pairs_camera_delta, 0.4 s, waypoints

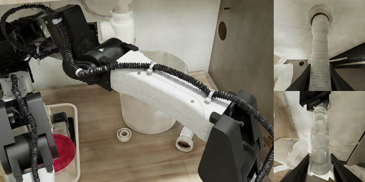R -123 -125 704, -9 -41 91, -4 -91 -42, 52. L -258 -206 853, 39 -72 57, -22 -68 -70, 41. Camera 772, 0 -76 -65

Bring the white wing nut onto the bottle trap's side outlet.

R: position x=-3 y=-4 z=+7 rotation rx=+0.1 ry=+0.6 rz=+0.3 grip=-38 | L: position x=-4 y=-6 z=+5 rotation rx=-0.1 ry=+1.3 rz=+0.8 grip=-41
